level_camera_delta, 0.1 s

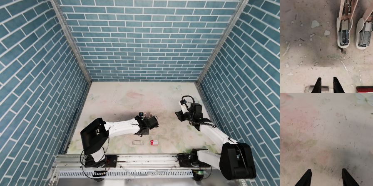R 317 785 453, -26 68 68, 94 1 35, 49. L 18 817 322, -2 94 33, 100 2 0, 20. Camera 884, 1 77 63, 100 -1 0

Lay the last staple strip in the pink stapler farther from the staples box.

R500500500500500500499 L502501501504502500501
